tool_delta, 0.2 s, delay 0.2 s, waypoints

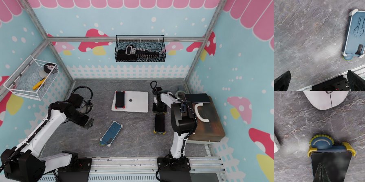R 171 852 458, 0 100 0, 99 0 -14, 0. L -330 739 331, 7 99 14, 91 -1 -42, 100. Camera 896, 0 78 63, 100 -1 0

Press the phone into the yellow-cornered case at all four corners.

R495502527500501500500 L500500500500500500499
